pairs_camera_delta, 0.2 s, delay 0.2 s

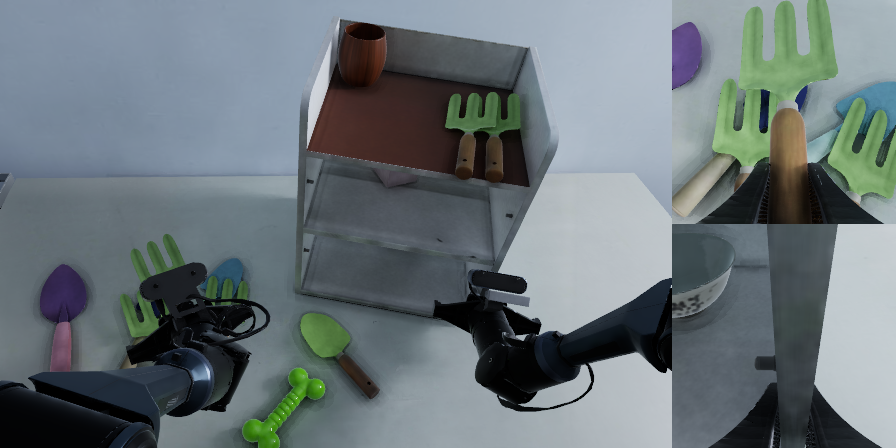R 243 123 839, 12 -32 94, 98 17 -6, 11. L -221 134 715, -45 -8 89, 86 -30 41, 21. Camera 728, 8 -70 -71

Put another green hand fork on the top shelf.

R: rotation rx=+0.1 ry=+0.0 rz=+0.1 grip=-11 | L: position x=+7 y=-3 z=-1 rotation rx=-0.1 ry=+1.4 rz=+0.3 grip=-21
